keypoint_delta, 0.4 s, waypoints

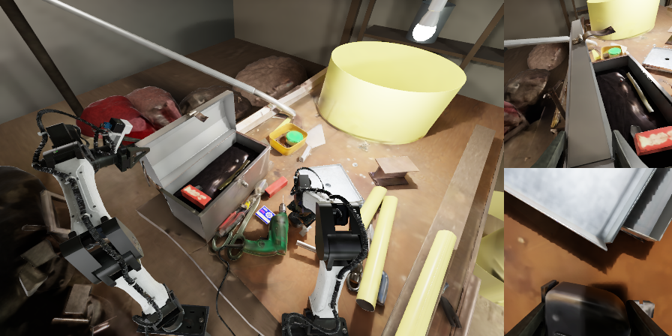R 223 824 480, 16 95 26, 63 10 -77, 70. L -347 461 515, 59 30 75, 73 19 -66, 43. Camera 846, 1 74 68, 100 -1 0

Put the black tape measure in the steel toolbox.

R507414501508502489491499512 L500500500484496515517504485
